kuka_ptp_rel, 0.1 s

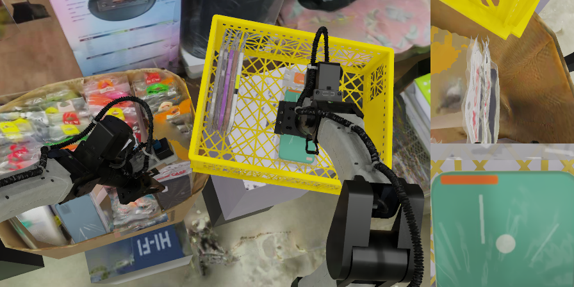R joints -4 104 63 -31 2 6, 382 -345 27, 32 -6 -95, -18 -98 1, 76. L joints -42 114 58 -2 30 17, 263 -36 -2, 0 -68 -74, -92 -28 26, 32. Camera 51 -79 928, 30 -8 -95, -3 -100 8

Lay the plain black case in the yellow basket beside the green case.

R: PTP_REL {A1 -0.03, A2 0.04, A3 0.09, A4 -0.05, A5 -0.01, A6 -0.02}
R: GRIP(64.7)
L: PTP_REL {A1 0.05, A2 0.51, A3 0.37, A4 -0.55, A5 0.14, A6 -0.01}
L: GRIP(31.3)
